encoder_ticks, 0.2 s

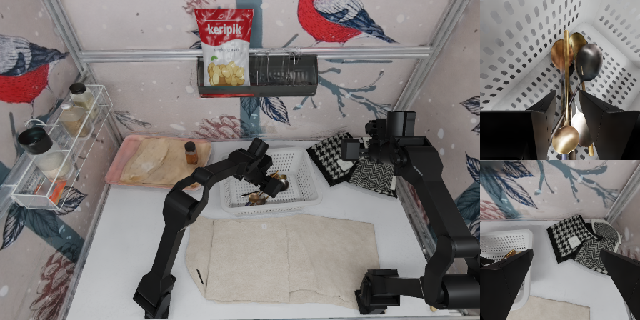R joints 0 71 75 -44 1 0, 356 -309 295, 76 -1 -65, -1 -100 0, 86. L joints -36 127 95 -31 10 3, 408 -27 43, 26 -40 -88, -68 -72 12, 29. Camera -199 71 899, 65 -1 -76, -2 -100 0
2047,2855,2898,1542,2055,2052,86,1639,3489,3129,1693,2158,2087,29

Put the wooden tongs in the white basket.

2047,2855,2898,1542,2055,2052,86,1626,3493,3175,1638,2129,2091,28
